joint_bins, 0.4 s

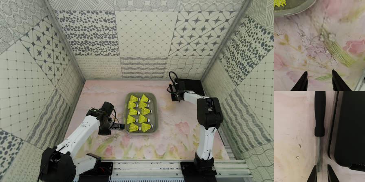R joints 6 122 84 -18 6 -4, 522 -272 31, 54 -6 -84, 11 -98 14, 18. L joints -18 69 51 -65 -3 72, 200 248 108, 11 0 -99, -99 1 -11, 41. Camera -106 62 878, 63 0 -77, 0 -100 0

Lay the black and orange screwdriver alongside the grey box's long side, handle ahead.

128 130 127 133 129 132 50 128 128 128 128 128 128 115
